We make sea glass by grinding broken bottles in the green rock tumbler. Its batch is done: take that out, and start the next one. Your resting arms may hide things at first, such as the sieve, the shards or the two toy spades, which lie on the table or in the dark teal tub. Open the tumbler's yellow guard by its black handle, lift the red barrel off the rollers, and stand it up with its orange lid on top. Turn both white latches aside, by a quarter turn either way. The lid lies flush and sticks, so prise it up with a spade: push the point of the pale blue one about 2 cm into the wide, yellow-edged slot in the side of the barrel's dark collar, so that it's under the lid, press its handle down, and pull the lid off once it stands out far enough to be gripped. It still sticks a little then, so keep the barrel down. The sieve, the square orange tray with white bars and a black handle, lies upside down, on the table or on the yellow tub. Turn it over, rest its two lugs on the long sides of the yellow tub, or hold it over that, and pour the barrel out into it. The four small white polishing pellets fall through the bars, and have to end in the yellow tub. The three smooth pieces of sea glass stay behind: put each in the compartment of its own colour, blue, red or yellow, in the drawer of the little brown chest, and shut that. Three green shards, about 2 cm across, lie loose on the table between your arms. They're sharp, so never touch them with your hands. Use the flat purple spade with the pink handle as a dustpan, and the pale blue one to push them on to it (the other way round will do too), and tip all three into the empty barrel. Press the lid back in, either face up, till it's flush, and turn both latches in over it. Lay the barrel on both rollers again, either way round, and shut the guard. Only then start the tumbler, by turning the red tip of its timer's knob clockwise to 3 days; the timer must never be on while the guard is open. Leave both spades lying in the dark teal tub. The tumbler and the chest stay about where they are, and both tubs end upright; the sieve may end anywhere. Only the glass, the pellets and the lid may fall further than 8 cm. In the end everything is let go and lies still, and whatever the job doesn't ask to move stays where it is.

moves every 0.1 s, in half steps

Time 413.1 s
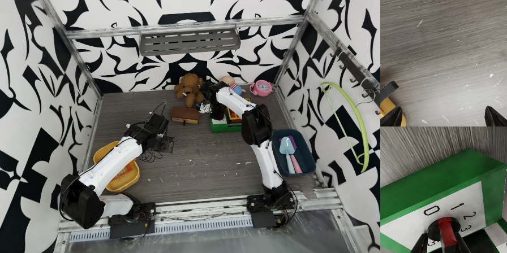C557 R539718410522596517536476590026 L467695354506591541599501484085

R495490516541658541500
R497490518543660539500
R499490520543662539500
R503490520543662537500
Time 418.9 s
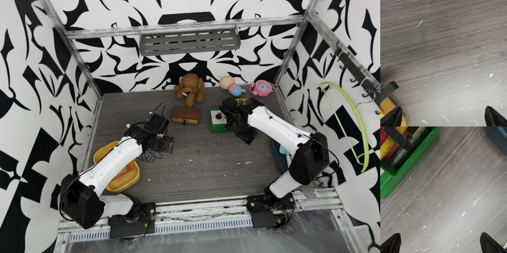C557 R559694367519595524573503432082 L467695354506591541599501484085

R498504502
R498504500
R498504500
R498504500
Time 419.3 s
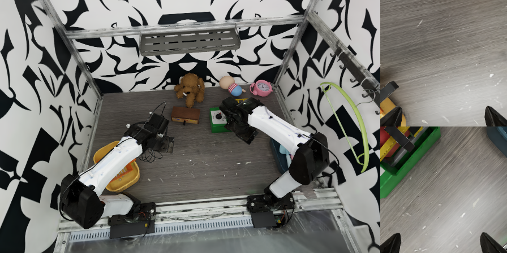C557 R559694367519595525574503433082 L467695354506591541599501484085

R498504500
R498504500
R498504500
hold
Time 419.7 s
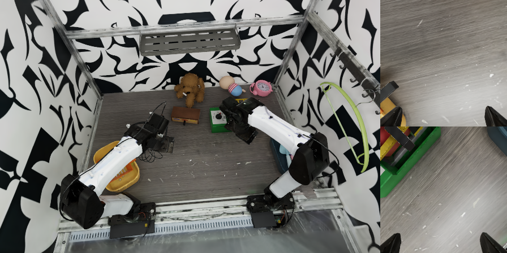C557 R559695367518595524574503433082 L467695354506591541599501484085

hold
hold
hold
hold
hold
